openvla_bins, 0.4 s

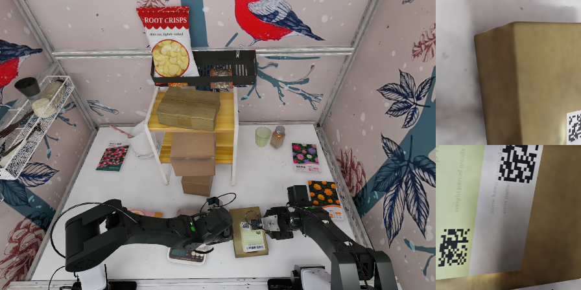R 176 286 851, -44 36 83, -10 -93 35, 46. L 41 304 843, 52 23 82, 83 -35 -43, 0. Camera 876, -1 -65 -76

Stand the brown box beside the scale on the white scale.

125 128 128 128 129 126 128 131 128 128 128 129 128 0
